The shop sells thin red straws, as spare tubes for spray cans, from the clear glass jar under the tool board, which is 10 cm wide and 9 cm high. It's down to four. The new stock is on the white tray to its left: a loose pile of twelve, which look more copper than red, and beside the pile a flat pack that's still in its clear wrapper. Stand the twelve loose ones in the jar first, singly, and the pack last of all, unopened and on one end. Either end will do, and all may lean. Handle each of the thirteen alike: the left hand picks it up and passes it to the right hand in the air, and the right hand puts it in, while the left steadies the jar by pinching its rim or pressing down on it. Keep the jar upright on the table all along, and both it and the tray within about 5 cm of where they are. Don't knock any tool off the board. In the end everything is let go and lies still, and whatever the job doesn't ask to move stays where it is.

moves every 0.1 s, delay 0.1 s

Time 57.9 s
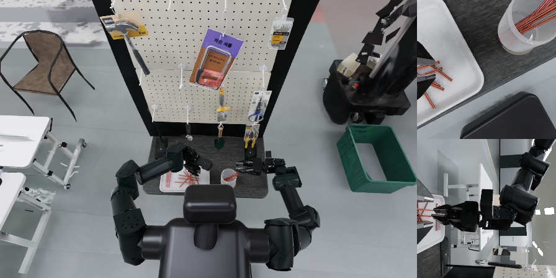C556 R532790399401509504504500600024e590761315 L475821406513599493448501415014e413738349

L438526547520524525500
R502500501 L457523537515518517500
L474520526510512510500
L492510514505506504500
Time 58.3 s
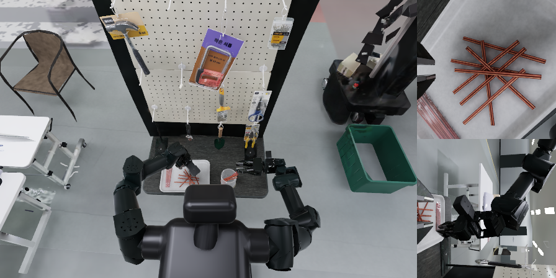C556 R532790399401509504504500600024e591761315 L454831421485598516426500433014e417735353

L500503502
L504500500
L505500500
L505500499
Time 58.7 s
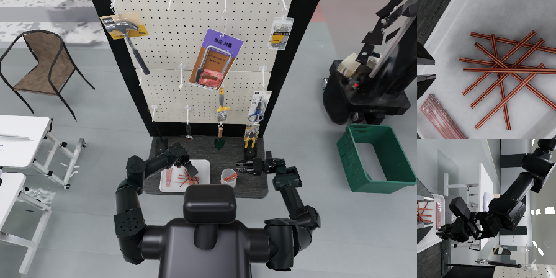C556 R532790399401509505505500600024e591761315 L450833425482596521423499436014e419736353

L505499499
L503499499
hold
hold
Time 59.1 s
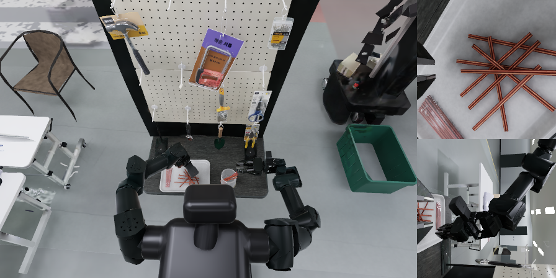C556 R532790399401509505505500600024e591761315 L452833425482596521423500437014e419736353

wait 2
L503503497
L506506493
L509513486
L511518482
